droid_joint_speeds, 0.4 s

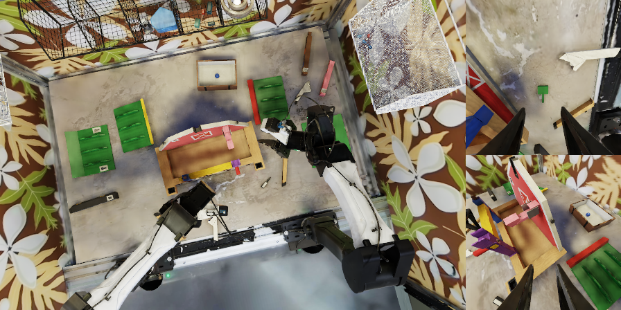R joints -3 85 53 -25 -49 -43, 342 -189 156, 38 73 -57, 85 -52 -10, 31. L joints -53 94 62 -59 1 50, 163 81 71, -2 0 -100, -97 24 2, 53. Camera 248 -70 867, 8 -2 -100, -21 -98 0

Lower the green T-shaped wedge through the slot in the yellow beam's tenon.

[0.00, 0.00, 0.00, 0.00, 0.00, 0.00, 0.66, 0.00, 0.00, 0.00, 0.00, 0.00, 0.00, 0.42]
